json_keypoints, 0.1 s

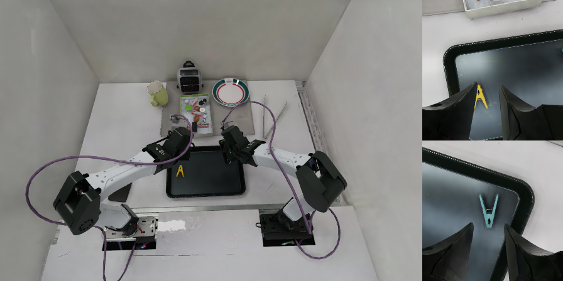R 286 -102 70, 57 19 -80, 32 -95 0, 40. L 281 96 131, 70 -14 -70, -15 -99 5, 26. Camera -160 4 969, 50 -2 -87, -3 -100 1
{"right": {"points": [217.2, -125.4, 166.3, 276.0, -73.7, 70.5, 295.0, -130.9, 70.3]}, "left": {"points": [196.4, 113.4, 215.1, 277.2, 73.0, 132.7, 284.2, 118.9, 130.2]}}

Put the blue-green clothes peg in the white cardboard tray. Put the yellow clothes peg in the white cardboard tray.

{"right": {"points": [216.6, -125.2, 165.9, 274.8, -74.1, 69.6, 294.2, -130.0, 69.8]}, "left": {"points": [169.7, 120.2, 182.4, 247.3, 93.6, 91.9, 250.5, 139.3, 92.8]}}
